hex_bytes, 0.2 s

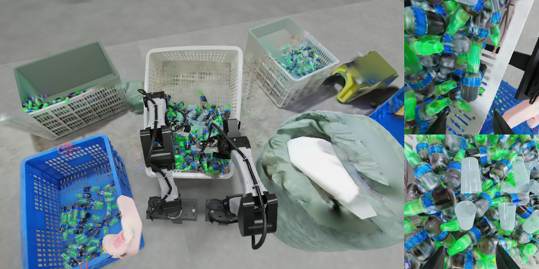R 72 860 425, -33 86 38, 7 -38 92, 49. L -140 872 446, 13 94 -33, 17 -35 -92, 45. Camera 1304, 2 87 50, 100 -2 0

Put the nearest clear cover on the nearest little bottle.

8007FB83A7FA7FE7BA79A7F68038407BE7E683083E
